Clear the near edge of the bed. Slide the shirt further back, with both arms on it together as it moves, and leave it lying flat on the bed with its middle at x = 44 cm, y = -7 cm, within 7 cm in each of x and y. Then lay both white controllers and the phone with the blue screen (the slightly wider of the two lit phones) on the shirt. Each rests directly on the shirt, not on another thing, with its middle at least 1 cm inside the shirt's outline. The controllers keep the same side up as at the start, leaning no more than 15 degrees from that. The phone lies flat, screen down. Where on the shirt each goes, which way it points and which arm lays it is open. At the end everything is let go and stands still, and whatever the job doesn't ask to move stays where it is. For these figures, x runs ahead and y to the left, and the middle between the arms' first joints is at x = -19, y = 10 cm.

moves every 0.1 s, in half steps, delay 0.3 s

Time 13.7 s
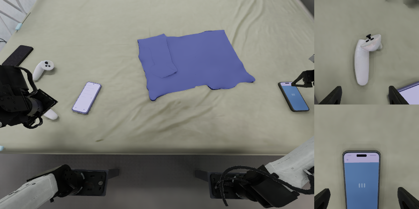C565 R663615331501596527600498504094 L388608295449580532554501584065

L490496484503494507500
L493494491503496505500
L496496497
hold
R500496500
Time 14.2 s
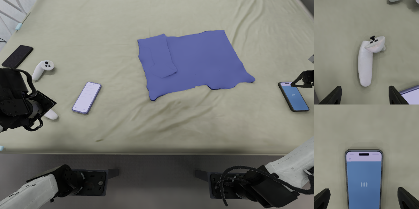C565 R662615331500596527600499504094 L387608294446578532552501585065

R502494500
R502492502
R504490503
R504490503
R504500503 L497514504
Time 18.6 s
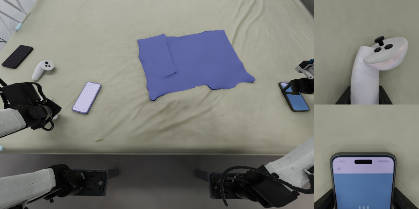C565 R662630330500597525600500503077 L378628298446577533552501585035

R494442499505498497490 L499442504
R496410499509498493490 L499412508
R496366499514498490490 L507382531502508500490
R496322501518498485490 L514366555506516503490
R487288518529504484490 L542384585504530501490
R484260538541510480490 L568410603500542498490
R463260571559524486490 L593436619496554497490
R435274599571532498490 L606456631496560497490
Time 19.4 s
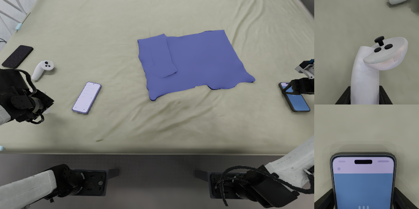C565 R661628329498597523600501503077 L379614303447577534555501583035

R392304625582538518490 L622466631496562497490
R370326642590540532490 L628464628498562498490
R356332636594538544490 L640458622502562500490
R354318628598538551490 L644456617504560501490
R351298607599532557490 L654462604504560499490
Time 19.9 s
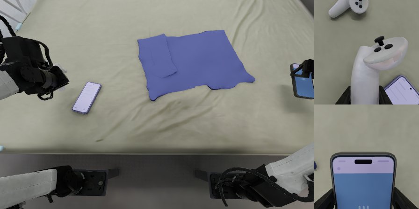C565 R652607339503591541598505483077 L399607326463579548580501560035

R345280592600526561490 L658466596504560499490
R336274567597514567490 L666470581504558499490
R329274547593506570490 L671472572504558499490
R325282518584494573490 L679472559504558499490
R322286498578488576490 L680474551505558497490
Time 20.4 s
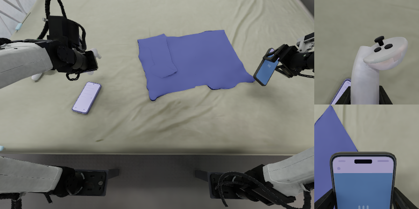C565 R620603353488573567580548463077 L428604346483580558597501526035

R325292470572478575490 L682476537505556497490
R327296450566472575490 L684478527505556497490
R335304427560466570490 L686480514505556497490
R341310412555462567490 L688482504505556497490
R364322409552460556490 L685484491505556497490
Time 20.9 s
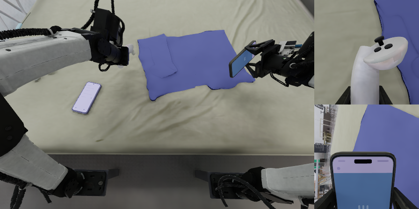C565 R588594350464545582541586470077 L462605356504580560600502491035

R385334414550462546490 L687486481505554495490
R421348434548470529490 L680490470505554495490
R443360449546476515490 L675494463505552495490
R463368464548482505490 L651510466505544495490
R474376472547484497490 L629524473505538495490
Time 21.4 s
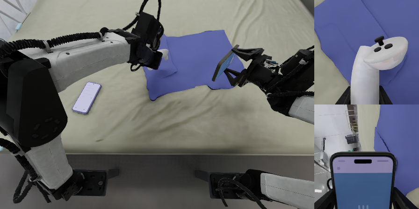C565 R563585336442521579503597477077 L498608354524580555591501459035

R478384474545486495490 L591540489505526493490
R478390474546488493490 L567546510507518491490
R479390477546488493490 L549532522512512488490
R479390477546488491490 L541522524512510488490
R481398477542490490490 L531508521512508488490
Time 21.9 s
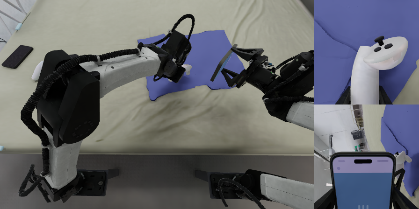C565 R560582334438514577495597478077 L521619345534582546579501439035

R487416482536492491490 L526506514510508489490
R493440491527496494490 L521504509507508491490
R500466498517500496490 L519502507505508493490
R503484505509502497490 L518500505503506494490
R503492505 L518500505503506494490
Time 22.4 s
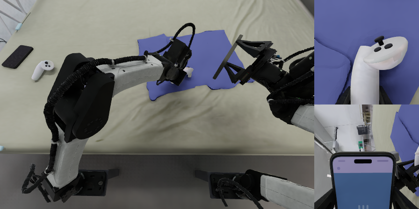C565 R557571331434505575498600492077 L524624347536580548579502438035

R503496505 L516500504503506494490
R503496505 L516500504503506494490
R503496505 L514500502503506496490
R503496505 L512500502501506496490
R503496505 L508500501
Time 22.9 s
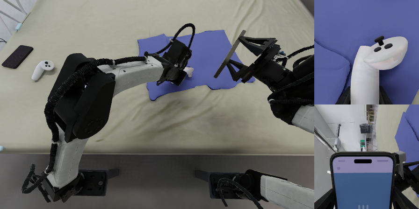C565 R557569331433502574499600497077 L525624348537579549578501438035

R502496502 L504498501
L502498500
hold
hold
hold
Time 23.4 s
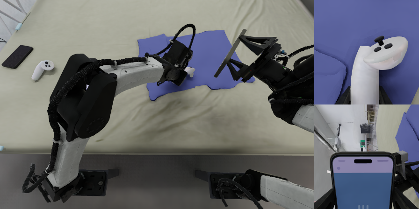C565 R557568331433501574499600498077 L527625348540578548577500436035

L500498500500498500525
L500498500500498500525
L500498502500498500521
R502504502 L498498502
R502504500
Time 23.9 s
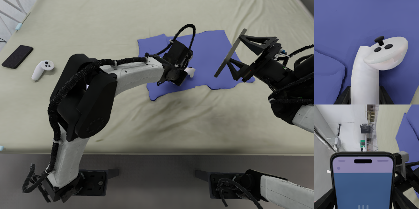C565 R557568331433501574500600498077 L527625348541578548576500435048

hold
L499482504502498498500
L501466506505498497500
L503426507511498492500
L505388507516498488500
L503348507521498483500
L503306509528498478500
L505306505525496469500
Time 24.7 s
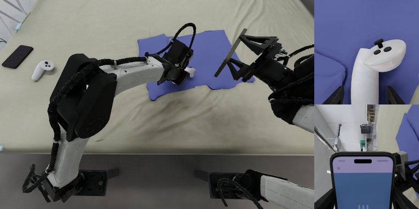C565 R557568331433501575500600498077 L527624348541577548576500435059

L508328501517494466500
L521372495501488450505
L535402493488484433505
L549404485469482410512
L554400476457482393510
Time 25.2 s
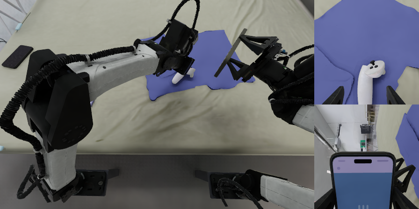C565 R557568331433501575500600498077 L529602350549566556577497436060

L552386465445488383515
L548368461437492377510
L540350449431502379515
L531340440425510380510
L519344430427520394507
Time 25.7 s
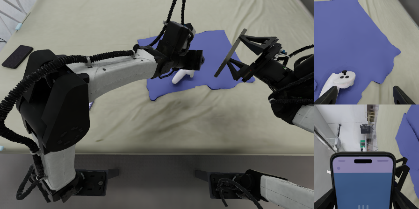C565 R557568331433501575500600498077 L539596347572550549570446453079

L507354426431526407500
L496372433448526430500
L488390442462524446500
L486408459479516463500
L484422471492510474500
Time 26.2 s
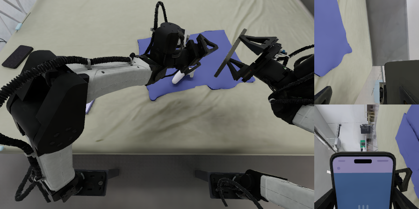C565 R557568331433501575500600498077 L546582338593518531522403490093

L483434479500504484500
L480444483504502488500
L480448485505502491500
L480448487505500491500
L483450491505500491500
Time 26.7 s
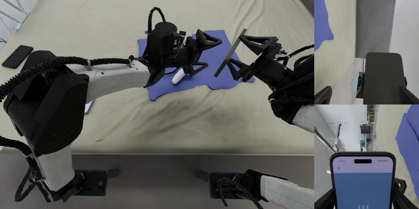C565 R557568331433501575500600498077 L547576334597507522506400504093

L491464495505500493500
L497484495
L500506498
L500516500
L502512502
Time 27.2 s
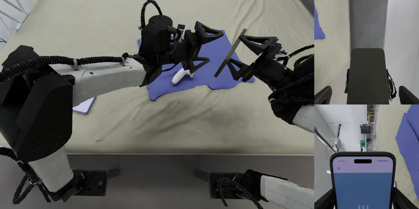C565 R557568331433501575500600498077 L544568332598501521501400501093

L502510502
L502508502
L502508502
L502508502
L502508502
L502508502
L502508502
L505506497
L509506493
L517504482500504502500
L524502473500506502500
L532500464500508502500
L539498453500512502500
L540498451500512502500
L535494453500510502500
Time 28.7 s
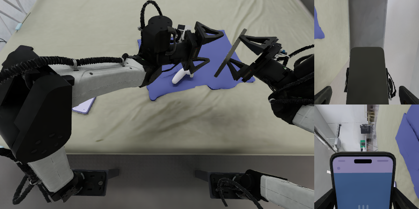C565 R557568331433501575500600498077 L544568332598501521500400501093

L528494462500508502500
L523492469500506502500
L515490480
L510490485
L508488489
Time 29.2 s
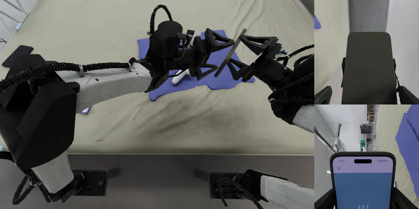C565 R557568331433501575500600498077 L550569324599502514501400502093

L508486489
L508486489
L508486489
L508486489
L507486491
L505486495
L502486498
L500486502
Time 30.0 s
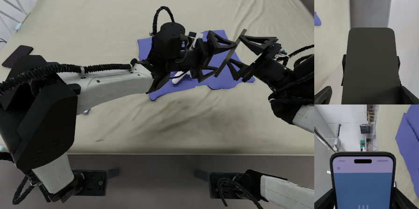C565 R557568331433501575500600498077 L552569322599503513502400503093

L497486504
L497486504
L497488504
L497492504
L497496504
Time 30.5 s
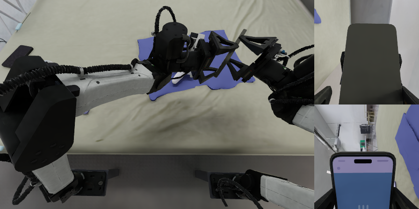C565 R557568331433502575500600497077 L552569321599503512503400504093

hold
hold
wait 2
L500498502502500498460
L500498500502500498460
L500500500500500498464
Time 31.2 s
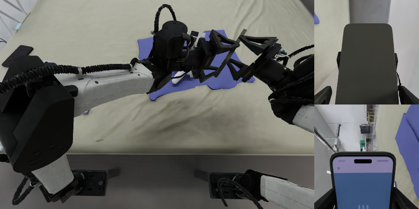C565 R557568331433502575500600497077 L552568321599503512503400503093

L500500500500500498463
L500500500500500498463
hold
hold
R500498500500500500518
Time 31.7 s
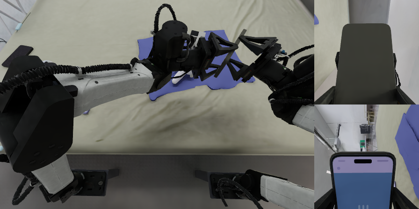C565 R557568331433502575500600498077 L552568321599502512502400502077

R500498500500500500518
R500498502500500500515
hold
R500504500
R500504500
R509504495
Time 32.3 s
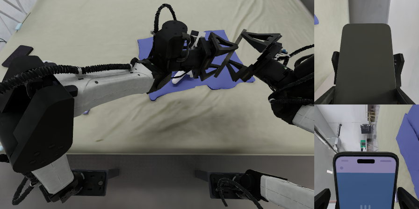C565 R557568331433501575500600499093 L552568321599502512502400502077

R518504489 L500504500
R537504479 L493506505
R555502468496500499500 L489508508
R563498473497504491500 L478514523503496507490
R558496480498506486500 L468518540507492509490
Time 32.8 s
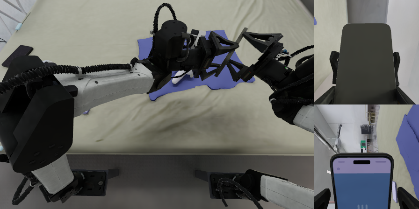C565 R558568331434501575500600499093 L552567321599501512501400501077

R547496507497512469500 L453536570519482521490
R542490529496518457500 L446556591531472535490
R537490536490522444500 L437586610544464557490
R539502534485526435500 L429606623554458575490
R538518518477524426500 L415616625561462594490
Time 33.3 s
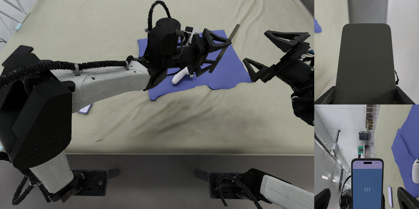C565 R572564331441504580507600500093 L548569327598503518504400497077

R530532500467520420500 L399628622561468608490
R524542475460512415500 L379642605555480621490
R523546455455504410500 L361652589547488630490
R521546426447494407500 L351650563535502635490
R518546404443486405500 L348642546526510635490
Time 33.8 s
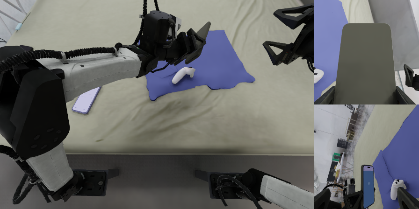C565 R580556338459526587546589495093 L533582348583531546547417471077

R516544377436474403500 L366632529515518619490
R515546357429466405500 L384628517507520604490
R513540344428460412500 L420626510501518577490
R512540340427456420500 L447624506496514554490
R509542358434460438500 L467606503495510536490
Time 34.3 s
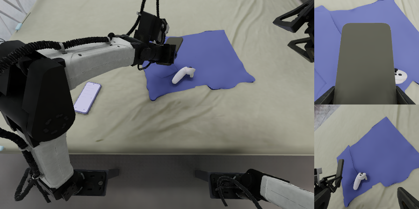C565 R584554329482560578586548483093 L509604360547566559587475458077

R506538378442466453500 L478590501494506523490
R503538411456476471500 L482568501496504516490
R499532437466484483500 L484556500496502512490
R496526457475488490500 L484546498497502510490
R495518469481492493500 L482542497495500509490
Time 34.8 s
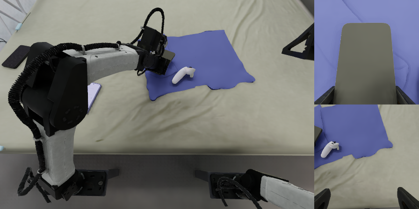C565 R586553309499583556600506494093 L502620361533576556588497452077

R494516475484492496500 L482540495495500509490
R495516477486494498500 L482540495493500509490
R497516481488496498500 L482540495492500511490
R498512488490498501500 L483540493492500511490
R497508491494498501500 L483536493493500509490
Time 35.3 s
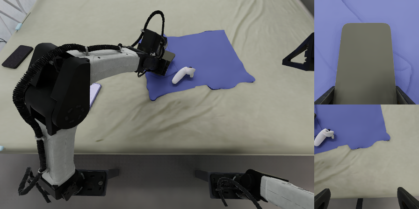C565 R586555304501587550600500498093 L503622362534575557587498451077

R498504498 L487526494493500507490
L491514495495500505490
L495508493
L497506493
L499504494
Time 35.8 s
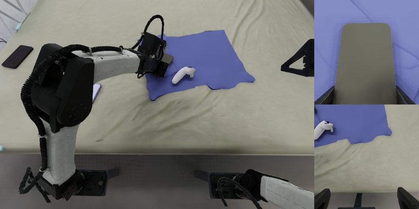C565 R586556302501589545600499500093 L501626362532576556587500451077

L501502494
hold
hold
hold
hold
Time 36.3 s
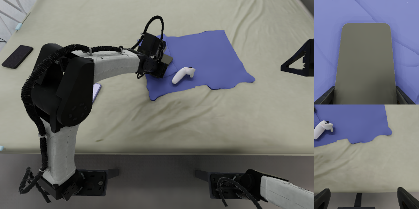C565 R586557302500589545600499500093 L500626362531577556587500451077

L500500498498500500517
L500500498498500500517
L500500498498500500516
hold
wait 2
L502484500502500498500
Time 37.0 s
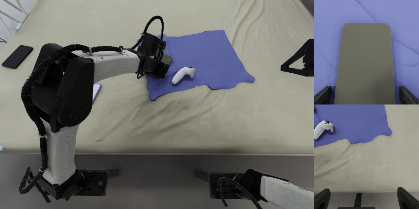C565 R586556302500589545600499500093 L500626362530578555587500451093

L504468503505500497500
L505430507511500494500
L509390509518500489500
L508346511526500486500
L510310514533500481500
L500322516531500482500
L490354515526498486500
L458410524515498494500
